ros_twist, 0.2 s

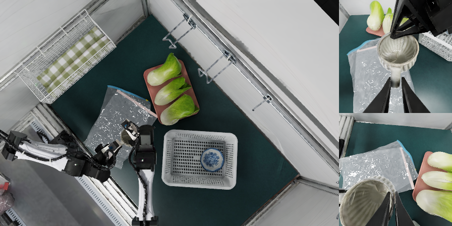R 325 150 168, 5 62 -78, 100 0 7, 11. L 210 151 153, 76 -2 -65, -4 -100 -2, 22. Camera 420 9 1398, 6 8 -100, 74 -67 -1

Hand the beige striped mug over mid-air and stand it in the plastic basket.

right_twist: {linear: {x: 0.008, y: 0.001, z: -0.012}, angular: {x: -0.02, y: -0.02, z: -0.04}}
right_gripper: {position: 0.000}
left_twist: {linear: {x: 0.006, y: -0.011, z: 0.011}, angular: {x: -0.06, y: -0.03, z: -0.02}}
left_gripper: {position: 0.049}
